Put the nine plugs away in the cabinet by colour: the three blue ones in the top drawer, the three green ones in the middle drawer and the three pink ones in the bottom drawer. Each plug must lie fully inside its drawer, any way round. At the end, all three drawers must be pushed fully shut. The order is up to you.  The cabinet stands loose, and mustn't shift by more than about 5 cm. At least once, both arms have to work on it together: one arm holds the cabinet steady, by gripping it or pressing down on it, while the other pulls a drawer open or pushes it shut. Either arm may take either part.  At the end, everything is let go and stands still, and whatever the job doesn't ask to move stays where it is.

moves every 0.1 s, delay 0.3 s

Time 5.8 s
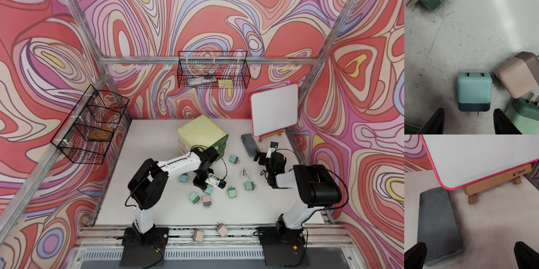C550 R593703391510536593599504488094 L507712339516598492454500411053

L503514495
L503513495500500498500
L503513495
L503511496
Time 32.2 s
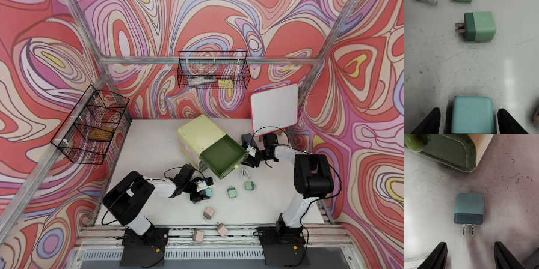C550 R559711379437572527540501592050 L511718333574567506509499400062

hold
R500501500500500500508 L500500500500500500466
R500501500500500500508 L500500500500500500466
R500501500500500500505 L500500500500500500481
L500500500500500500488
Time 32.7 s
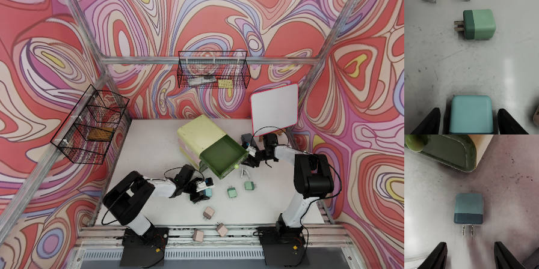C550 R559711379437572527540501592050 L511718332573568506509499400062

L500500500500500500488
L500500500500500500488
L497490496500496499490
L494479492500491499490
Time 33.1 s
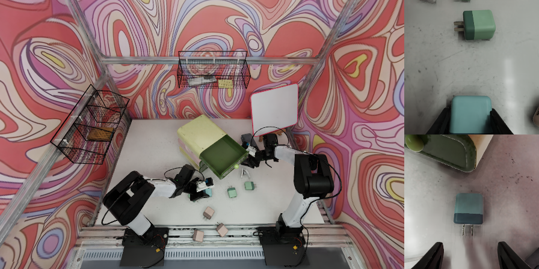C550 R559711379437572527540501592057 L511718332574567506509499400041

L490465489500486498490
L491454492501482496490
L490457495499481496490
L489462496497479498490
L487464496495477500490
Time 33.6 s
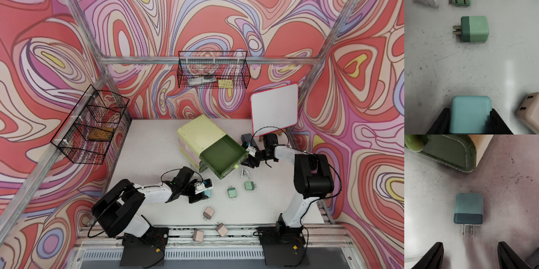C550 R559711379437572527540501592057 L509714329573567510513500401041

L487465497495478500490
L488459503497477499490
L490453509498476498490
L491454510499476498490
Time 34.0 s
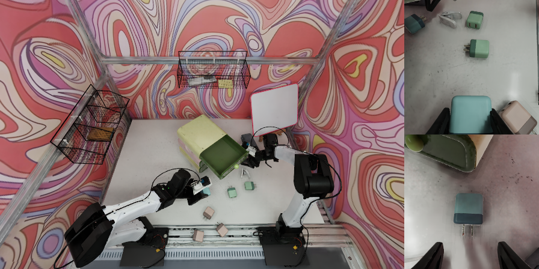C550 R559711379437572527540501592057 L507699326574563525531502405041

L491452512499476498490
L490452514499475498490
L490452515499476498490
L491450517500475498490
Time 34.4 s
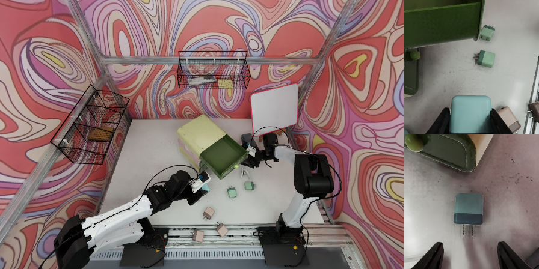C550 R559711379437572527540501592057 L506686327568562538548501412041

L492451519500475499490
L492455519500476499490
L495458523500476500490
L497459525500475500490
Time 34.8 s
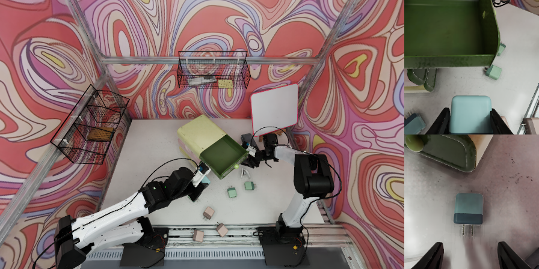C550 R559711379437572527540501592057 L506673330561561550564500423041

L499460525500476500490
L504463527500476499490
L507467530500475499490
L509472529500477499490
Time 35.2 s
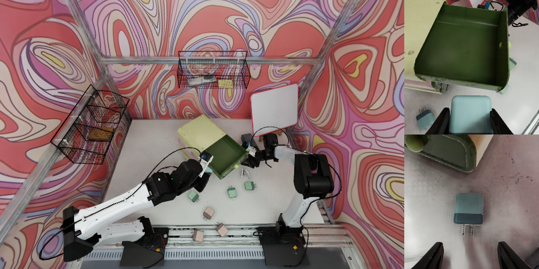C550 R559711379437572527540501592057 L507662335551562560576500435041

L512479530500477499490
L514484531499476499490
L515486530500477499490
R500499506 L516492531499477500490
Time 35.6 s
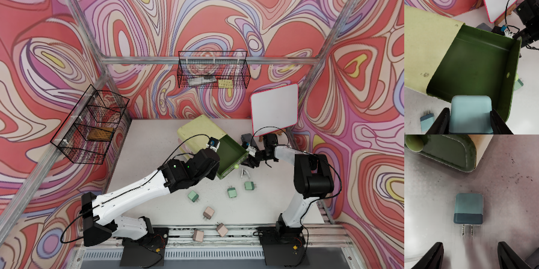C550 R559711379437572527540501592057 L514653345536564568588501453041

R501498512 L514497531499476500490
R502497516 L513498529499477500490
R500498522499500499500 L509505530499477500490
R498499524497501497500 L504511531499476501490
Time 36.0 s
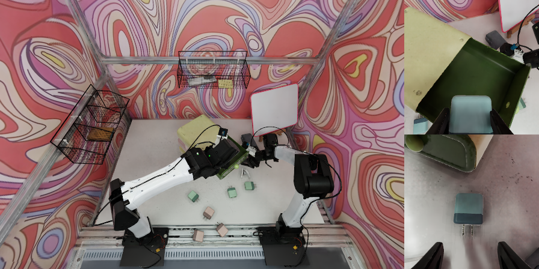C550 R559711379437572527540501592057 L522651354524565572595500468041

R498501523497501496500 L501512529499477501490
R494507514498503498500 L494518530499477501490
R489512505498504500500 L487524530498477501490
R487515501499505502500 L484524528499478501490
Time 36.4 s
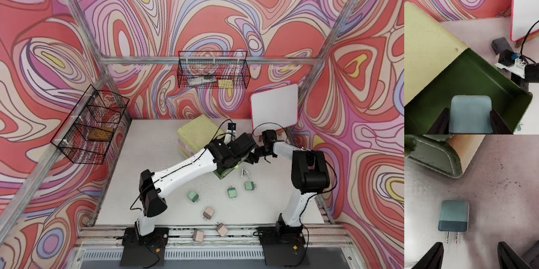C550 R559710385437572527540500592057 L532654363511568573599499486041

R485518499499504501500 L484522525500483501490
R486517499500504500500 L484518520501489502490
R486515499 L484512516502493501490
R488513499 L488509515503494501490
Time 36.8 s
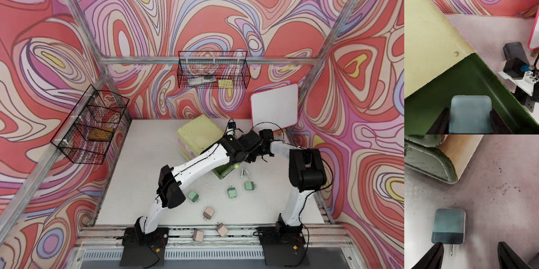C550 R556711388437572528541501591057 L534664372498571571600499505041

R491516495498502498500 L490504514504495499490
R493518493497502497500 L493497514505496498490
R495520490495502496500 L492498513504496499490
R496521489495502495500 L491495512504497499490
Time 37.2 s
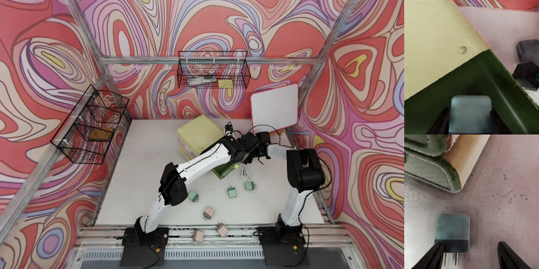C550 R551713388435569531543500590057 L532673376491572568599503511041

R496522487494502495500 L491496512504497499490
R496524486493502494500 L491498511504497500490
R498524486493501494500 L491493510504497500490
R500524486493501494500 L491491508503498500490
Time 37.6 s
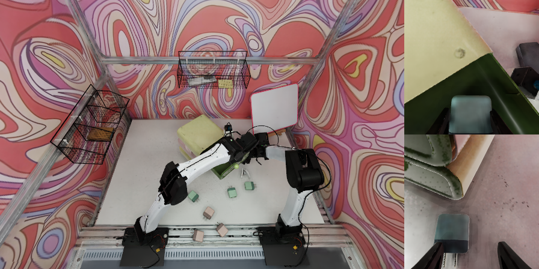C550 R548713388433567533543499590057 L532676378491572569599501512041

R502524486492501493500 L490491506502498500490
R503524486492502493500 L490491505502498500490
R503524486492502493500 L490491504502498500490
R503524486492501493500 L489491504
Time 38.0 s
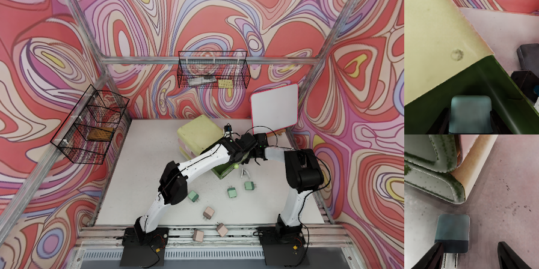C550 R547713388433566534543498590057 L532677380491571570599500513041

R503524486492501493500 L490491503
R503524486492501493500 L492491502
R503524486492501493500 L495492500
R503524486492501493500 L498492498
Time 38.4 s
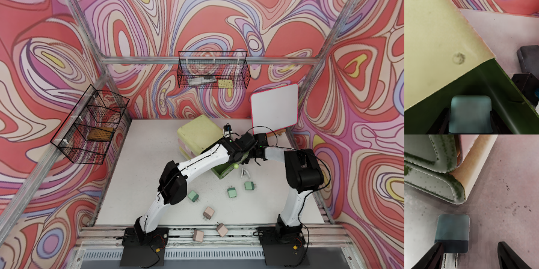C550 R547713388432565534543498590057 L532677380491570571599500513041

R503524486492501493500 L499493498
R503524486492501493500 L500495499
R503524486492501493500 L501498499
R503524486492501493500
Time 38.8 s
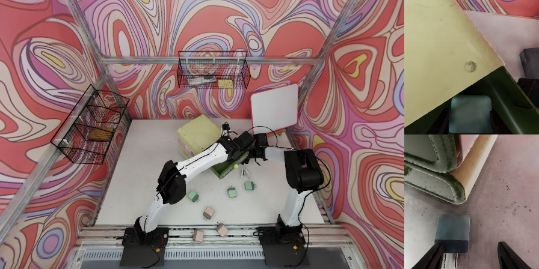C550 R547713388432565534543498590057 L530676381490570570599500514041

R503524486492501493500
R503524486492501493500
R503524486492501493500
R503524486492501493500 L501501501500500500514
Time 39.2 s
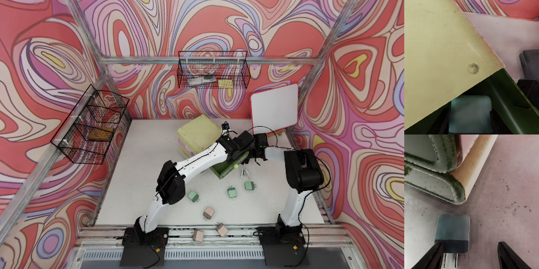C550 R547713388432565534543498590057 L529675381490570571599500515041

R503524486492501493500 L501501501500500500510
R503524486492501493500 L501501500500500500507
R503524486492501493500
R503524486492501493500
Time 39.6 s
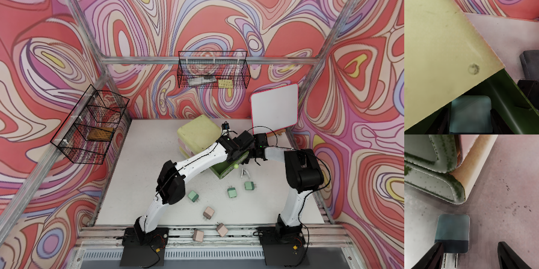C550 R547713388432565534543498590057 L529675381489569571599500515047

R503524486492501493500
R503524486492501493500
R503524486492501493500 L501491495
R503524486492501493500 L502482489
R503524486492501493500 L502471481
R503524486492501493500 L500467475
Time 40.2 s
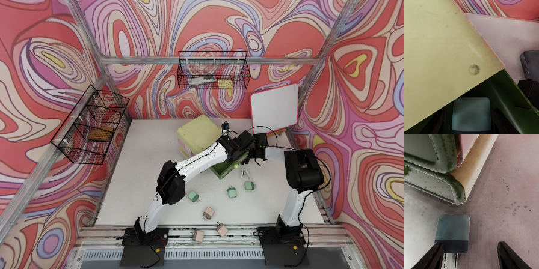C550 R547713388432565534543498590057 L529675381489569571599500515051

R503524486492501493500 L497473476498499502500
R503524486492501493500 L485482473495500503500
R503524486492501493500 L475491471492500504500
R503524486492501493500 L471499469491501505500
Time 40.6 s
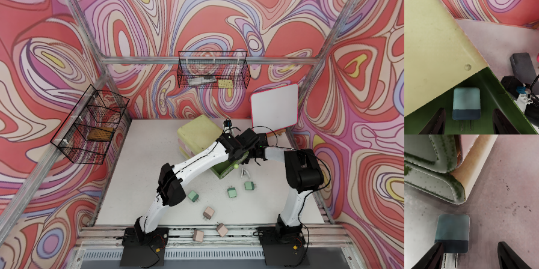C550 R547713388432565534543498590057 L531663376493568573599496513051

R503524486492501493500 L468495467491502502500
R503524486492501493500 L467494465492503499500
R503524486492501493500 L466497464491504498500
R503524486492501493500 L477500474493503498500
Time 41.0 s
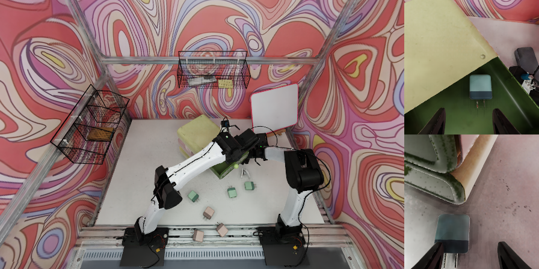C550 R547713388432565534543498590057 L525658369490571570599501513051

R503524486492501493500 L479504476493503498500
R503524486492501493500 L477509475492503499500
R503524486492501493500 L470513471491504499500
R503524486492501493500 L479506478493504497500
